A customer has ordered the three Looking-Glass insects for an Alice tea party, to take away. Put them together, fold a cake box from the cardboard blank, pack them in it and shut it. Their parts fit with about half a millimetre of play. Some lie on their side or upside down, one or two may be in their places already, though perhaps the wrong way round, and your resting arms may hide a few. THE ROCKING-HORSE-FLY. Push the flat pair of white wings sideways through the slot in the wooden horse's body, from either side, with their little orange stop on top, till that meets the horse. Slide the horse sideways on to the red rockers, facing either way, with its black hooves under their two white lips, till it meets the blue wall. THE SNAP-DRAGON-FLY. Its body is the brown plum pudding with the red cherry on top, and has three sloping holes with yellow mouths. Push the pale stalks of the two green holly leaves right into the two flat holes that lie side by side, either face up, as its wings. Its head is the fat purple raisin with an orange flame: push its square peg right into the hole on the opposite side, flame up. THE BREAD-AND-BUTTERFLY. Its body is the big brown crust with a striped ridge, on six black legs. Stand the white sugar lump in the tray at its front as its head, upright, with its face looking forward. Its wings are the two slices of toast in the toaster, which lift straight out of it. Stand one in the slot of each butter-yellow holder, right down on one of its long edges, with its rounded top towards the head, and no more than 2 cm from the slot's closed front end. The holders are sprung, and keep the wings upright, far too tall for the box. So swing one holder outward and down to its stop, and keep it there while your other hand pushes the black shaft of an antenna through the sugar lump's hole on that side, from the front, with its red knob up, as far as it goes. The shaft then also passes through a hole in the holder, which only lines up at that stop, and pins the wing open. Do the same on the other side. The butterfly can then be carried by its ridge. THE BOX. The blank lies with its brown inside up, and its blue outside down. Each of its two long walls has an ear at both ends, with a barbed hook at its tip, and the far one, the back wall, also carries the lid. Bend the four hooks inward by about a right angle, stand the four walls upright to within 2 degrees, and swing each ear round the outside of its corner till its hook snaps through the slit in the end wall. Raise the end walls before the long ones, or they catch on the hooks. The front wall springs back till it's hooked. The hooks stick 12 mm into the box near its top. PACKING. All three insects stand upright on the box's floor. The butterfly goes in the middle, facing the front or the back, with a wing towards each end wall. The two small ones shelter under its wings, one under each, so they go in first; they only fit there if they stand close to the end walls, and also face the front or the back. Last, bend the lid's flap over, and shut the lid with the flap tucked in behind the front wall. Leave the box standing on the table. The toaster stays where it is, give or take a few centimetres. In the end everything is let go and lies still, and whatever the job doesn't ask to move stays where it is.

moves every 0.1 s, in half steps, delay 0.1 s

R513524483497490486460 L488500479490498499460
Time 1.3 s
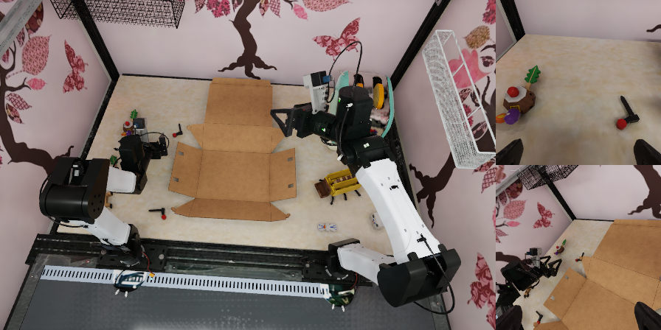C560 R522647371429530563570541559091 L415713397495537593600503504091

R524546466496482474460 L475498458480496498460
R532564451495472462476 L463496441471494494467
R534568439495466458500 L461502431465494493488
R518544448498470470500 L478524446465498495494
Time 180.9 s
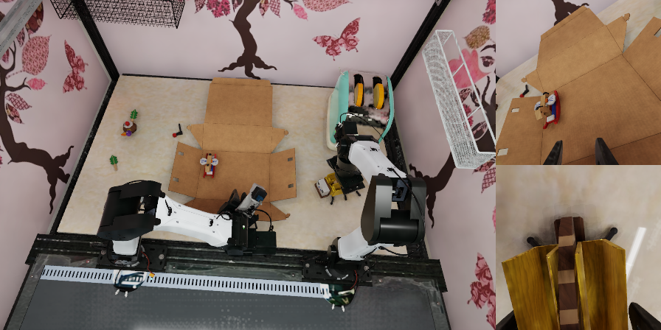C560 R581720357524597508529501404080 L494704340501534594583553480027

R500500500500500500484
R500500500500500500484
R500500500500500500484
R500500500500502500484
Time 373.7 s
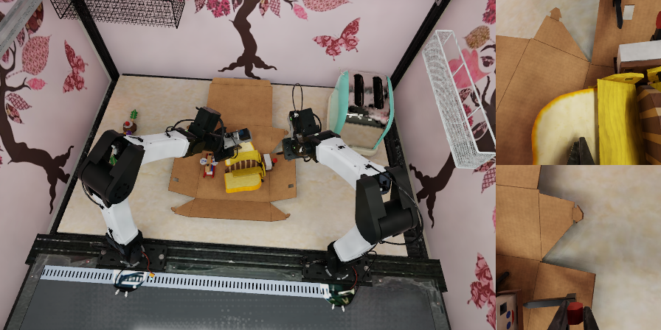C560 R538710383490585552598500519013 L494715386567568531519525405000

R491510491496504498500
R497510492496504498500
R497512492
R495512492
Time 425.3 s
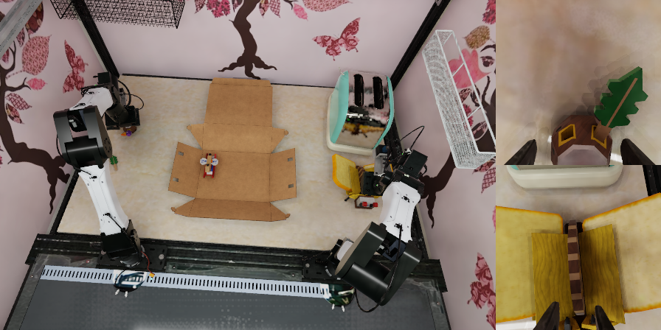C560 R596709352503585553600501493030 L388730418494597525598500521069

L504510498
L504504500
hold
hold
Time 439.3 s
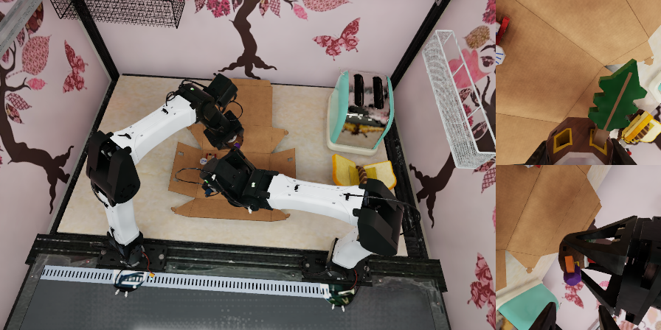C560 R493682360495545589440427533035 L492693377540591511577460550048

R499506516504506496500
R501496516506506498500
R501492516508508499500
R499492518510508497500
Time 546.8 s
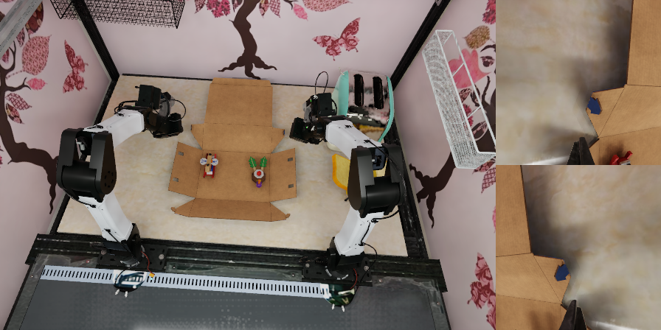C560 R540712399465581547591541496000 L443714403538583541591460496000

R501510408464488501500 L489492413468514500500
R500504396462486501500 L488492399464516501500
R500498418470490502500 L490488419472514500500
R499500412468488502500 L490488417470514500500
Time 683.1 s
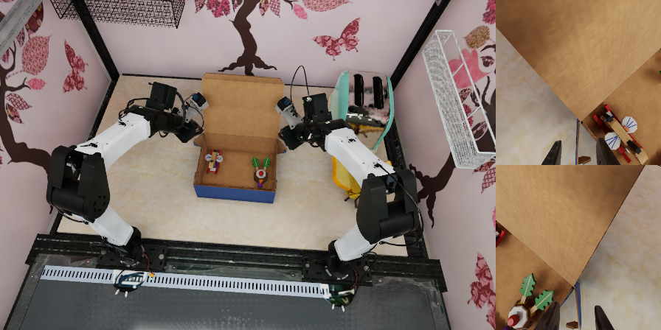C560 R529697388458575551578501562039 L461700393547577543568499427039

R500504498498542498500 L502498506500446502500
R506510500498546498500 L495508512504450500500
R510514501500546498500 L489516517504458500500
R512512503500540498500 L487520517504466500500
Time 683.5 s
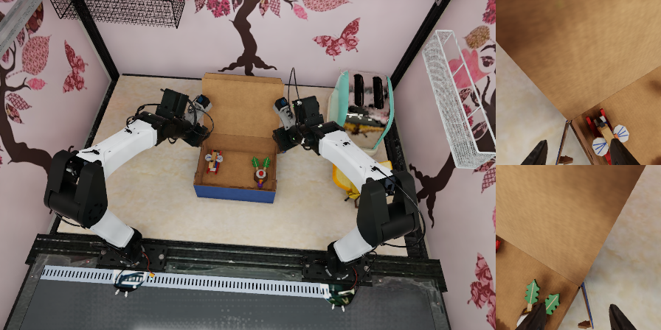C560 R527697387467577555587502549052 L463701391538578550581499441052

R512512503502532500500 L489508519506476500500
R512512505504524500500 L495502516506486500500
R510518503504518500500 L495500514504490500500
R506516504506514498500 L497498512504494500500
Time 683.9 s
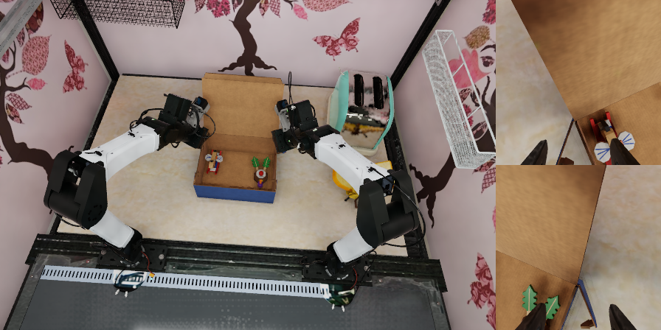C560 R527700387475578558593502538052 L462703392533578554586499449052

R502512506506512498500 L497500510
R502508506506510498500 L497500508
R502504506504508500500 L497502508
R504506504504506498500 L497502508
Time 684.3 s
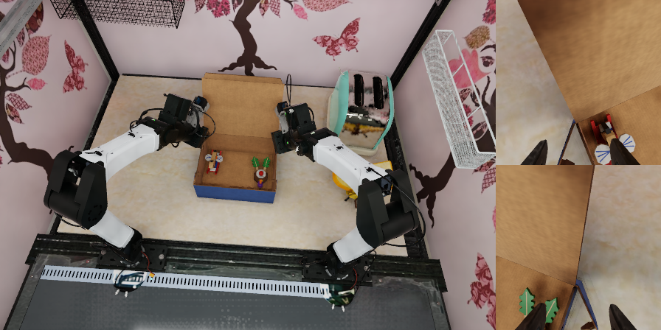C560 R527701387477577560594502534052 L462703393532577555587499450052

R504506502 L497500508
R504508502 L497500508
R504506502 L496500506
R504506502 L496500506
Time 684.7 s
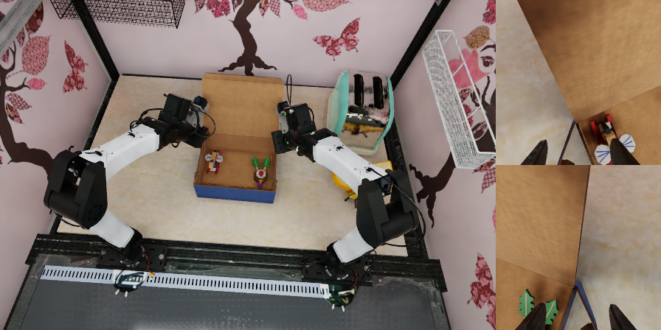C560 R527701387477577560594502534052 L462703393533577555587499450052

R504506500 L497500508
R504506500 L496500506
R504506500 L496500506
R504506500 L497500508
R504506500 L497500508
R502504500 L496502506
L496500506
L497500508
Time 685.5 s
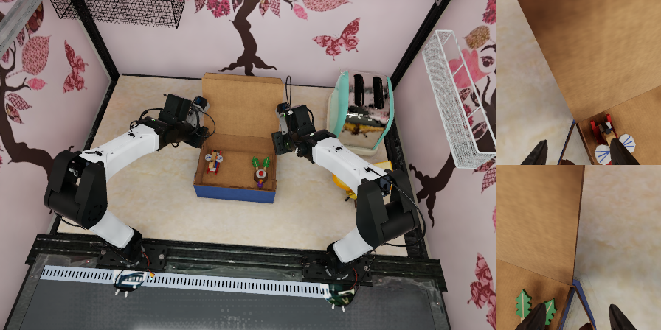C560 R528702387479577561595500533052 L462703393532577555587499450052

L497500508
L497500508
L497500508
R498512500 L496512506
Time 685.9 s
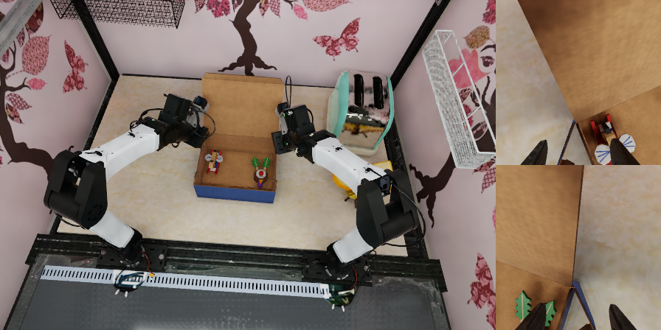C560 R528702387479576561595500532052 L462703393532577555587499450052

R498522498 L496522504
R498528498 L496528502
R498520500 L498522504
R496516504500498502500 L500516506
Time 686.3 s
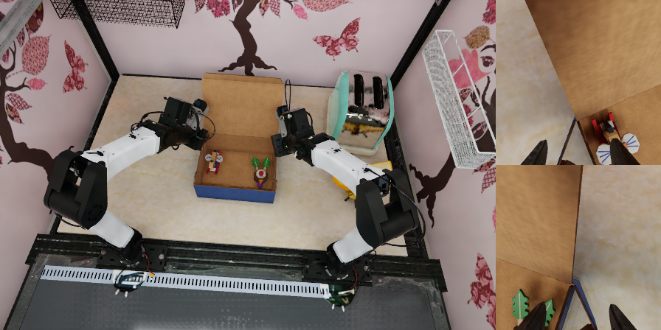C560 R528705386479576561595500532052 L462705392532577555587499451052

R496518504 L501518508502496500500
R496524502 L500524504
R496528500 L500526504
R494530502 L500526504
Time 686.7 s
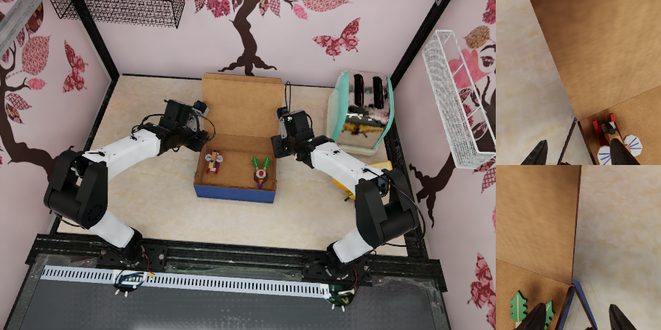C560 R528706387479575562595500532052 L462707392532577556587499451052

R494526502 L500522506
R494522502 L500520506
R494516500 L500518506
R496516500 L500518504
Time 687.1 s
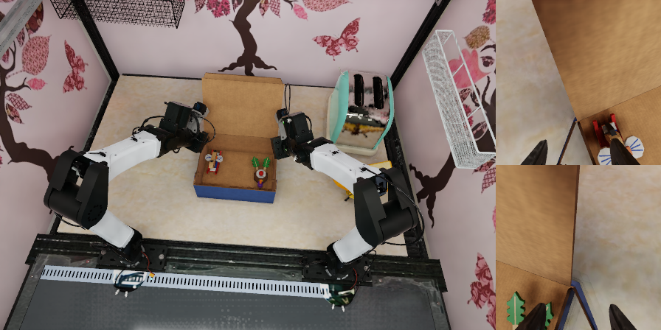C560 R528707387479575562595500532052 L462708392532576557588499452052

R496516500 L500520504
R496518498 L500520504
R496518498 L498520502
R498518498 L498520502
R498516500 L498520502
R498518498 L498518504
R498518498494498498500 L498520504
R498518498 L498518504
R498518500 L498518504
R498518500 L498518504
R498522498494496498500 L498524504494498504500
R496526498492496499500 L498530504494496504500
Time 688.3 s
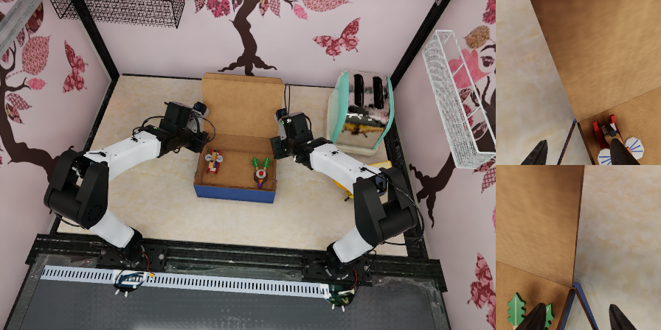C560 R527708387478575563595500532052 L462708392532576557588499452052

R496526498492496499500 L498528504494496504500
R496526498492496499500 L500518504
R498520498494496498500 L500512504
R498510500496498498500 L500504504500500500500
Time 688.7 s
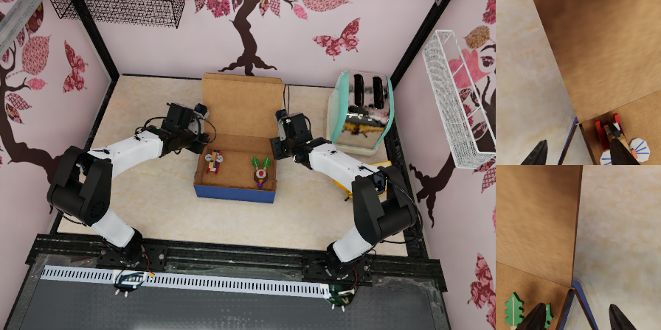C560 R527709387479576562595500532052 L462711392531577556588499453052

R500504500498498500500 L500496502
R498504500 L500496502
R498506500
R498506500
R498506500
R498504500
R498506500
R498506500
R500506500 L500496504
R500506500 L500496504
R500504500 L500498504
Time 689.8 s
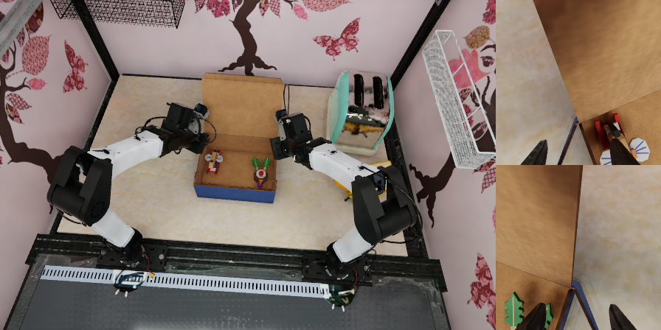C560 R527709387479576562595500532052 L462710392531577555588499453052

R498504500
R498504500
R500506500
R500506500498500500493 L500500502502500500493
R498506500498500500493 L500500502502500500493
R498504500498506500486 L502500500502494500486
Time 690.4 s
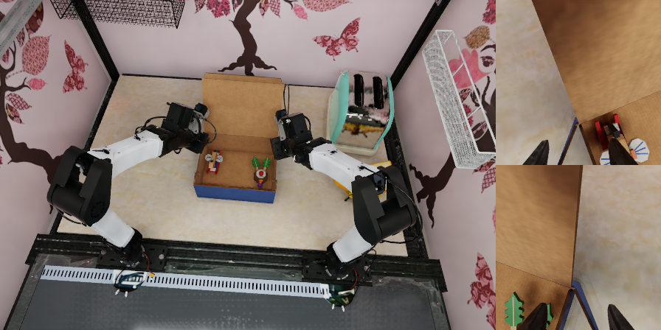C560 R527709387479576562595500532048 L462710392531577556588499453047

R498506500498512500486 L502500502502488500486
R496506500498520500486 L502500500502480500486
R498506500498528500486 L500500502502472500486
R500506502496534500486 L500500502502466500486
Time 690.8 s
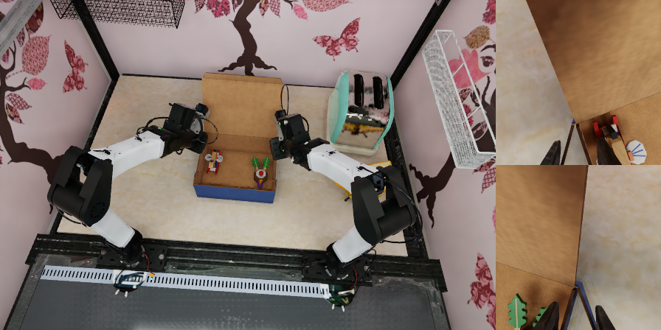C560 R526709386481575563596501528028 L463710392528577557590499457028

R502506504496536500489 L496500504502462500490
R504508506496540500490 L494500504500458500490
R504508506496544498493 L496502506500456500493
R504508504494544498492 L498502504500456500492
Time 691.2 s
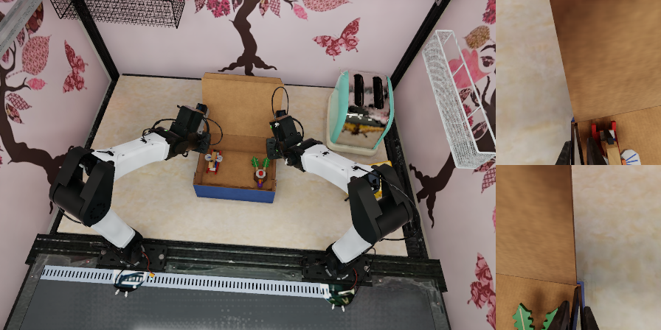C560 R525709386491575566599502512012 L463710392518577561596499473012

R504508504494540498493 L500502504502460500493
R504508502496528498494 L502502502502472500494
R506508500496514496495 L500502500500486502495
R504508498496506494500
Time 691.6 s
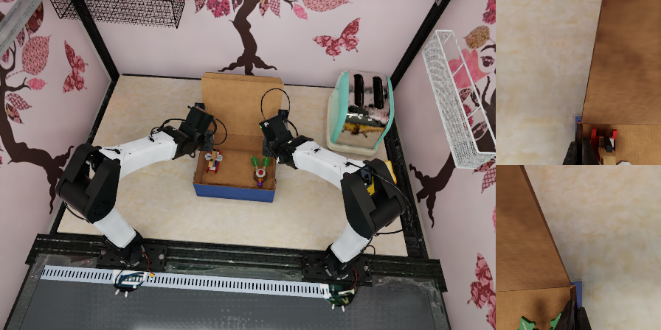C560 R525709387502575566600503493005 L463710392506577563600499491005

R504508500494502494500
R502508500494502494500 L502504500500498502514
R502508500494502494496 L502504500500498502496
R502508500496502496514 L502504500500498500495
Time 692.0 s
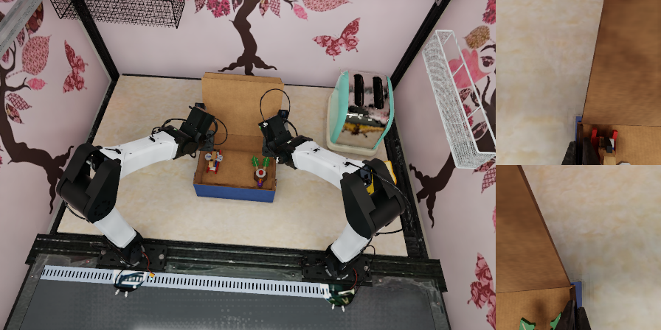C560 R526709387504575566600502492005 L463710392506577563600499492006

R502508500496500496496 L502504500500500500495
R502508500496500496495 L500504500
R502508500496500496495 L500504500
R502508500 L500504500500500500514
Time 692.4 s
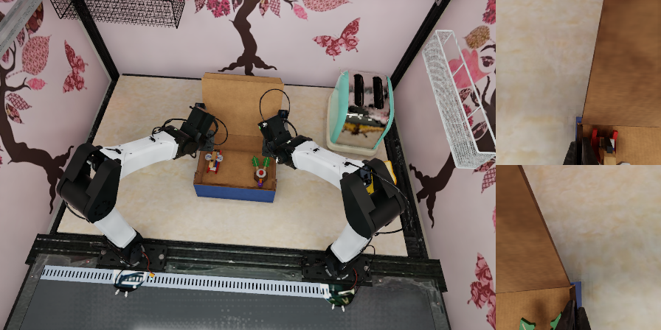C560 R526709387504575566600502492005 L463710392505577564600499492005

R502508500 L500504500500500500496
R502508500496500496514 L500504500500500500495
R500508500496500498496 L502504500500500500495
R502506500496500498495 L500504500
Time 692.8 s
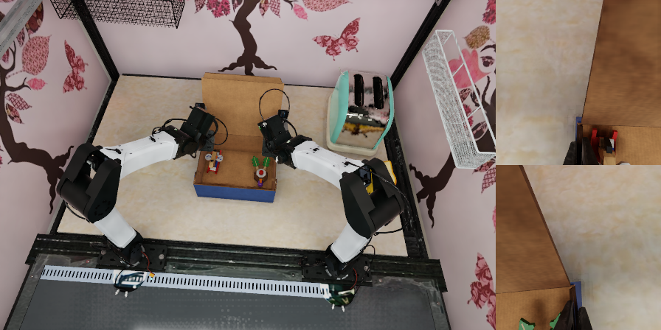C560 R526709387505575565600501492006 L463710392505577564600499492005

R500500500498500500495 L500504500
L500504500500500500514
L500504500500500500496
R502500500498500500514 L500504500500500500495
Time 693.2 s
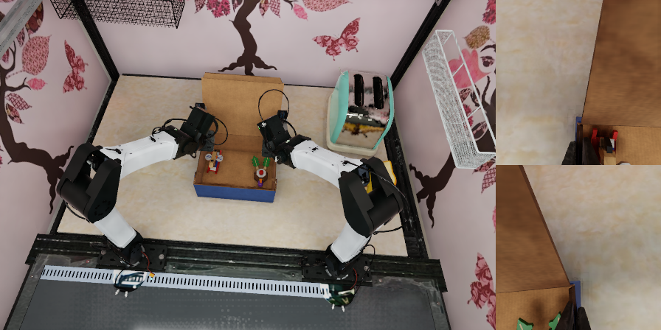C560 R526710387505576565600501492005 L463710392505577564600499493006

R502500500498500500496 L500504500500500500495
R502500500498500500495 L500504500
R500496502500500502495 L500504500
R502496502 L500504500500500500514
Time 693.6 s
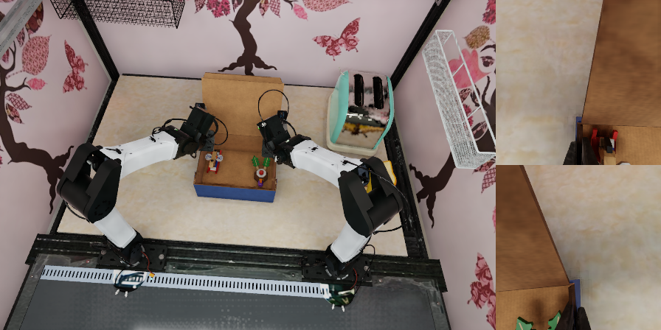C560 R526710386505576564600500492005 L463710392505577564600499493005

R500496502 L500504500500500500496
R500496502500500500514 L500504500500500500495
R500496502500500500496 L500504500500500502495
R500496502500500500495 L500506500
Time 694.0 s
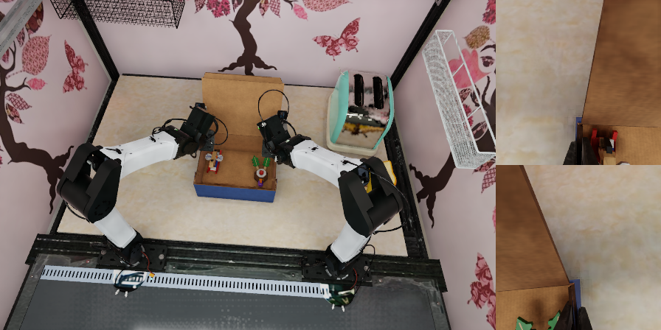C560 R526710386505577564600500492006 L463710392505577564600499493005

R500496504502500502495 L500504500
R500496504 L500504500500500500514
R500496504 L500504500500500500496
R500496504502500500514 L500504498500500502495
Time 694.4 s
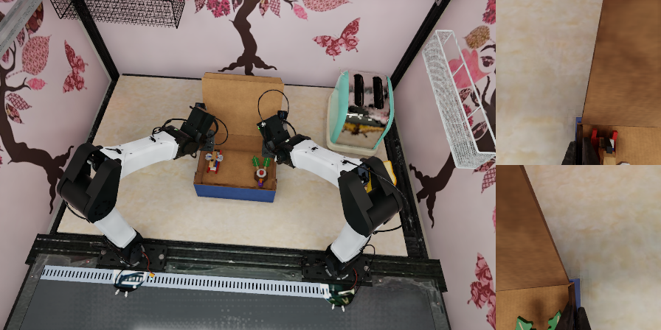C560 R526710386505577564600500492005 L463709393505577564600499493006

R500496504502500500496 L500504498498500502495
R500496504502500500495 L500504498
R500494504502500502495 L500506498
R500496504 L500504498498500500514
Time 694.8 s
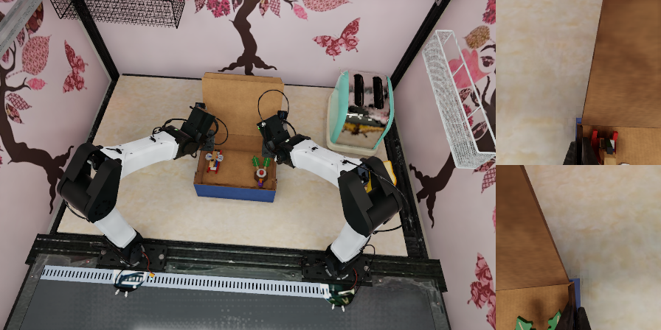C560 R526710386505577564600500492005 L463709393505577564600499492005

R500496504 L500504498498500500496
R500496504502500502514 L500504498498500500495
R500496502502500502496 L500504498498500500495
R500494502502500500495 L500504498
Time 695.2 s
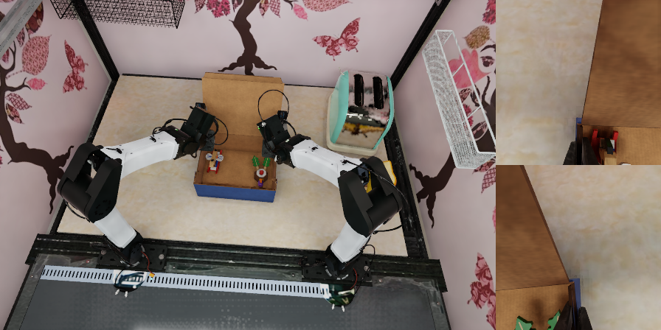C560 R526710386505577564600500491006 L463710393505577564600500492005

R500494504502500502495 L500504496
R500494504 L500504496498500500514
R500494504 L498504496498500500496
R500494504502500500514 L500504498498500500495
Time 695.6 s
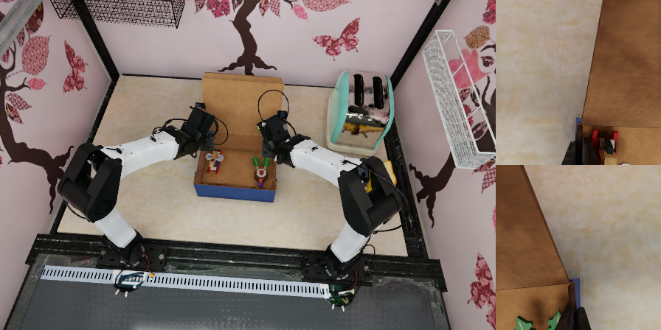C560 R526710386505577564600500492005 L463710393505577564600500492006

R500494504502500500496 L500504496498500500495
R500494502502500500495 L500504496
R500494504502500502495 L498504496
R500494504 L498504496498500500514
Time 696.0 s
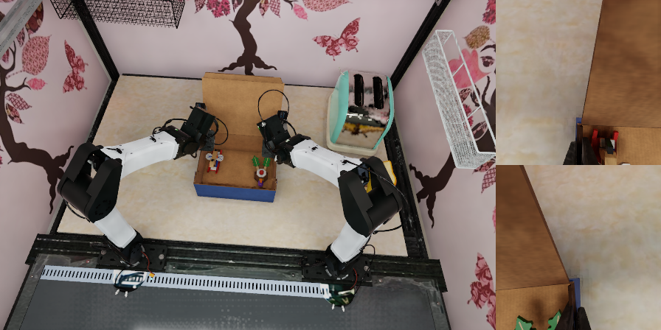C560 R526710386505577564600500491005 L463710393505577564600500492005

R500496502504500502516 L498502496498500500516
R498496502504500502516 L498500496498500500514
R498496502504500502513
R500496502
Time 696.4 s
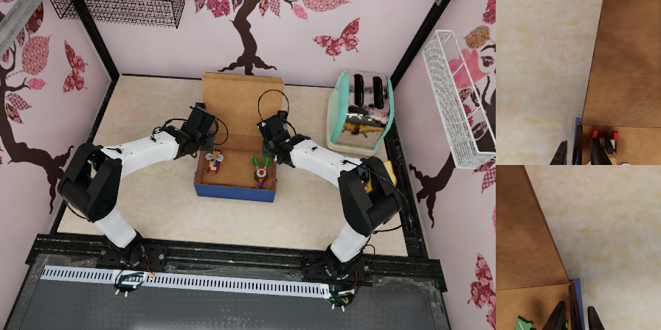C560 R526710386505577564600500492019 L463710393505577564600500492020

R498484504 L500486498
R496472506 L500474500500500498500
R496456506 L502458502
R496442506506500502500 L502442502
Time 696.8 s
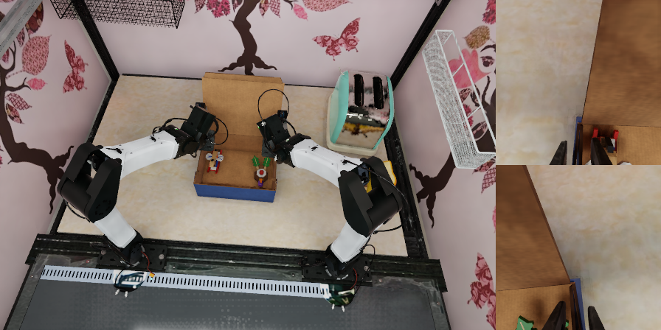C560 R525709387505577564600500492020 L463709393505577564600500492020

R500432500 L502428500
R504426496 L498420496
R506436494 L495436492
R506452494 L493456490
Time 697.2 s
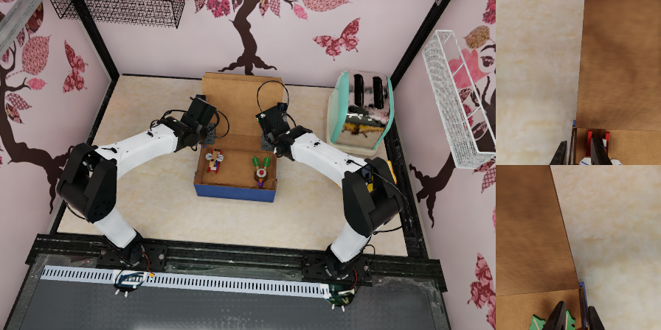C560 R524702388505576564600501492020 L464701394506576564600499492020

R507474489 L491476489
R507484491 L493482490
R504480496 L498480494
R504480498 L500478498
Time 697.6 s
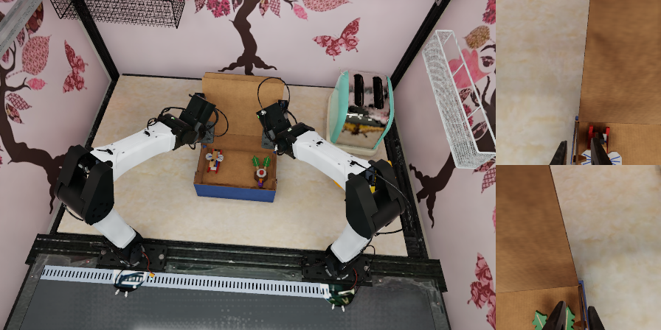C560 R525700388505577564600501492020 L463700393505578563600500492020

R504478498 L500476500506500496500
R502478498506500502500 L500476502506500496500
R502478498506500502500 L502478502506500496500
R502478498506500502500 L502480502
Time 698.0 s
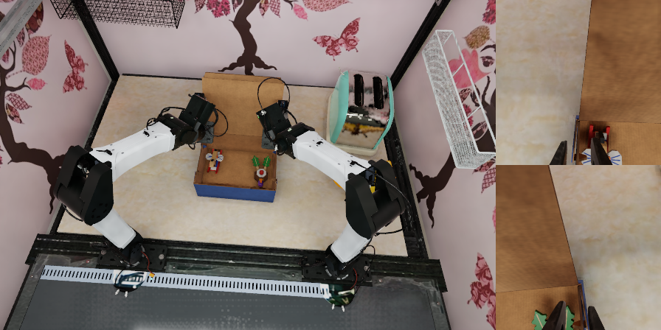C560 R525700388505577564600500492020 L463699393505578563600500492020

R502478498506500502500 L502480502
R502478498506500502500 L500480502
R502480498 L500480502
R502488498 L500480502
R502496500 L502480500
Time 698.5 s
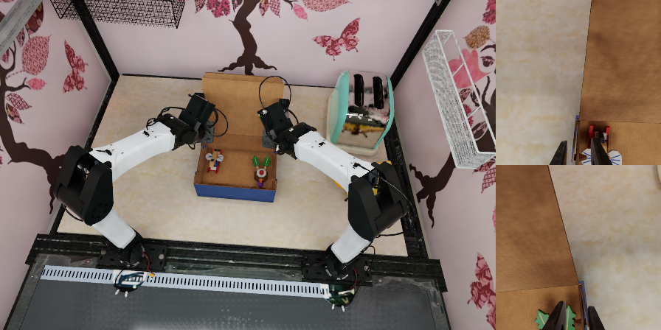C560 R525697387504576565600502491020 L463699393505578563600500492020

L502480500
R500504500 L502482502
R500504500 L500488502
R500504500 L500490502
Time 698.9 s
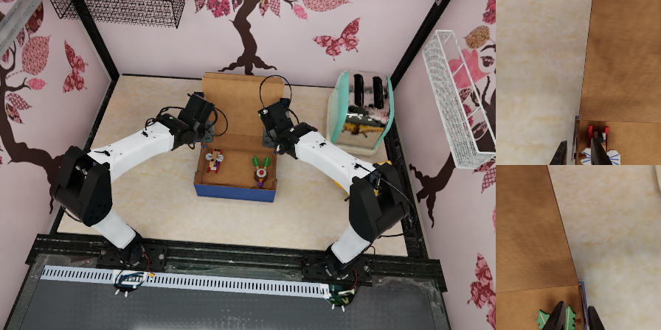C560 R525697387504575566600502491020 L463698393505577563600500492020

R500504500 L502490502
R500504500 L502490502
R500504500 L502490502
R500504500 L502490502
R500504500 L502490502
R500504500 L502490502
R500504500 L500490502
R500504500 L500490502
R500504500 L502490502
R500504500 L502492502
L502492502
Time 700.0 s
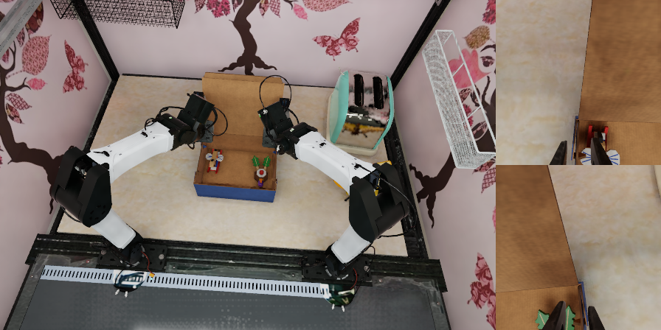C560 R525697387505575566600501492020 L463698393506577564600499492020

L500494502
L502492502
L502494502
L502492502
L500494502
L500494502
L502494502
L502494502
L500508502502500500506
L500524504500502500506
L500538504
L498550502
L498544502
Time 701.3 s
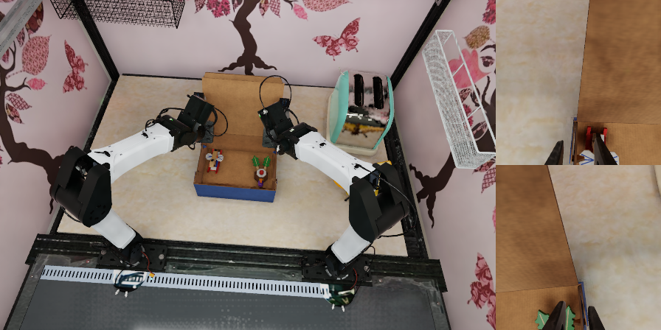C560 R525697387505575566600501492020 L464699393507576564600498492026

L498544504
L498544506
L498548504
L496544502496502506500
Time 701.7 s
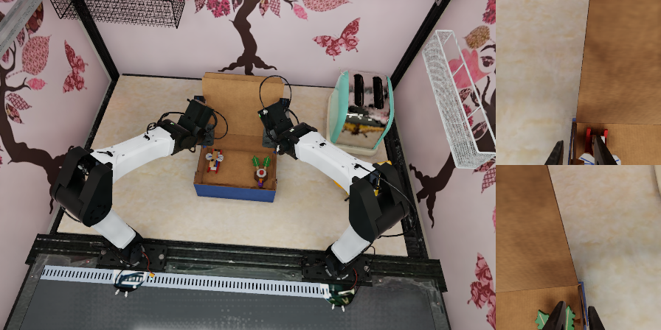C560 R525697387505575566600501492020 L464702393508576565600497491026

L496542502496502504500
L496542502496502504500
L496546500496502506500
L494548500496502506500
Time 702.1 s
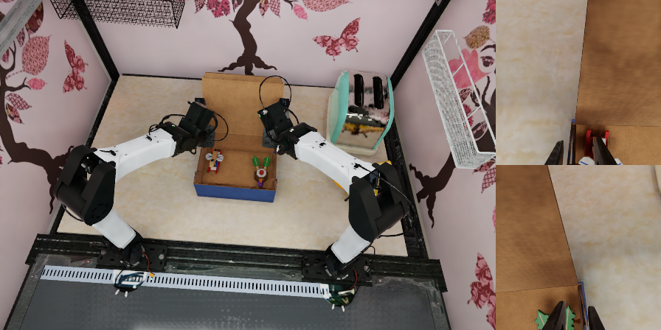C560 R525697387505575566600501492020 L464705393508575565600497491026

L494542500496502506500
L494534500496502506500
L494528502496502506500
L494528500496500506500
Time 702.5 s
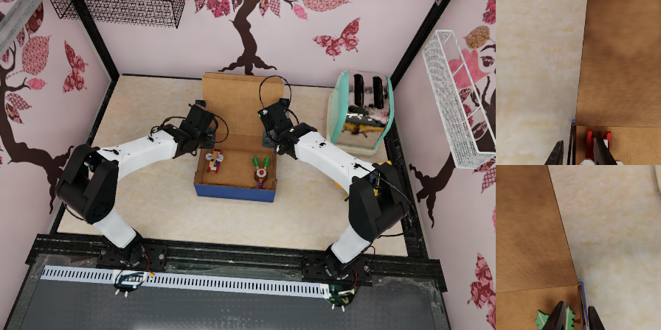C560 R525697387505575566600501492020 L464707393508575565600497491026

L494530500496500506500
L494530500496500506500
L494530498496500506500
L492530499496500506500
L492530499494500506500
